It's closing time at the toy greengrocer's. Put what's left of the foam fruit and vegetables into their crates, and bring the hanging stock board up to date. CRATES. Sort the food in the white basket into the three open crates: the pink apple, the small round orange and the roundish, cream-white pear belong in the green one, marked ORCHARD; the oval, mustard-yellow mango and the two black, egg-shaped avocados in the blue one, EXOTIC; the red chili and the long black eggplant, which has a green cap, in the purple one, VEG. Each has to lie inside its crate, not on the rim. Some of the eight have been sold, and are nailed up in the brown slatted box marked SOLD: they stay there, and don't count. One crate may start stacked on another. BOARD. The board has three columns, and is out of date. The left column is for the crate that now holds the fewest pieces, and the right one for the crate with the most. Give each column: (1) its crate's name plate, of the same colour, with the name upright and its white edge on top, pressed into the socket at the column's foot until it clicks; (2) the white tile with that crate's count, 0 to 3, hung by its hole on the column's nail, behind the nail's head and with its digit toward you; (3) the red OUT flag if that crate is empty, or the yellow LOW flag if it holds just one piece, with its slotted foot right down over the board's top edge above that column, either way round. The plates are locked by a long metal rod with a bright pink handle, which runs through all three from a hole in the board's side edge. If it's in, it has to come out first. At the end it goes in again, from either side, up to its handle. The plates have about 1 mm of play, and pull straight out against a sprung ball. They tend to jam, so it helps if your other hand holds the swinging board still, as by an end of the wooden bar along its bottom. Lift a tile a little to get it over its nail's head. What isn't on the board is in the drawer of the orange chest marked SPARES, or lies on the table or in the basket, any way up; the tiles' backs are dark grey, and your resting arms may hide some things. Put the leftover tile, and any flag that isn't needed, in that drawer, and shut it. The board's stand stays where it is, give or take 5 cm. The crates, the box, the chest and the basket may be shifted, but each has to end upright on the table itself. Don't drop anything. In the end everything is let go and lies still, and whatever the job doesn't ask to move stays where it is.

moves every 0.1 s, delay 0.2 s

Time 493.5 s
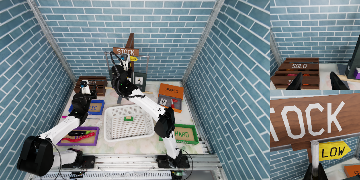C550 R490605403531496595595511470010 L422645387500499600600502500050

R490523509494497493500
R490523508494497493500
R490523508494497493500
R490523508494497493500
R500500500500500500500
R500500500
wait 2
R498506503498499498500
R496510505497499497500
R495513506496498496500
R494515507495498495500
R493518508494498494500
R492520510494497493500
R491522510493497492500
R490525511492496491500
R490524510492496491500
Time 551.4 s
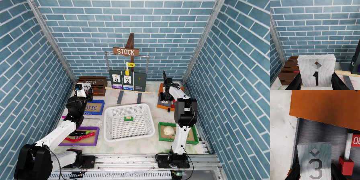C550 R564704397504596526600498493051 L416646383499498600600502501051

R500498503
R500498503
R500498502
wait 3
R500504501
R500509501500499500490
R500515501
R500521500
R500519498
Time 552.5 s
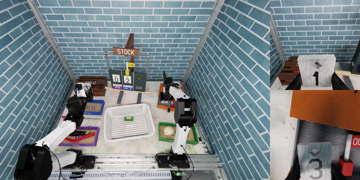C550 R564704398504596527600498493051 L416646383499498600600502501051

R500519497
R500517499
R500517499
R500515499
R500515498
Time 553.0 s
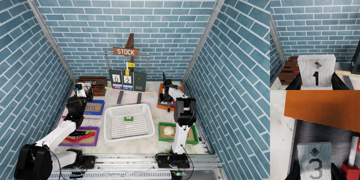C550 R564708398504596527600498493051 L416646383499498600600502501051

R500515498
R500516497
R500517497
R500515497
R500511497
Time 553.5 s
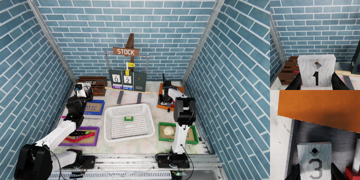C550 R564712399504596527600498493051 L416646383499498600600502501051

R500509497
R500508497
R500507496
R500508496
R500507496
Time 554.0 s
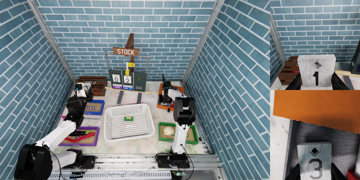C550 R564713399504596528600498493051 L416646383499498600600502501051

R500504498
hold
hold
hold
hold
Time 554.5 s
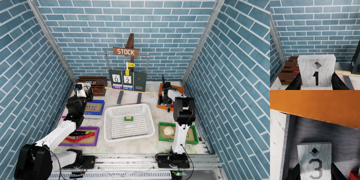C550 R564715398504596527600498493051 L416646383499498600600502501051

hold
R500500499500500500514
R500499500500500500514
R500499500500500500513
hold
